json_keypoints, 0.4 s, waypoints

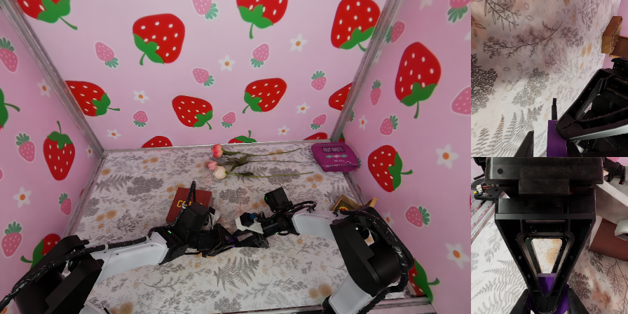R 231 -50 87, -13 91 -40, 99 14 -2, 33. L 225 -31 76, 10 -78 -62, 10 -61 79, 25. Camera -75 -23 810, 68 -5 -73, -7 -100 0
{"right": {"points": [246.5, -159.0, 135.3, 204.4, -54.0, 87.4, 256.8, -46.8, 86.4]}, "left": {"points": [213.7, 62.7, 150.5, 227.6, -44.8, 94.2, 223.1, -17.4, 58.7]}}

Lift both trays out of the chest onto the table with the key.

{"right": {"points": [246.8, -158.9, 135.5, 221.2, -51.6, 87.5, 241.0, -48.8, 87.1]}, "left": {"points": [216.5, 60.1, 153.7, 230.8, -47.7, 98.5, 226.7, -21.4, 63.5]}}
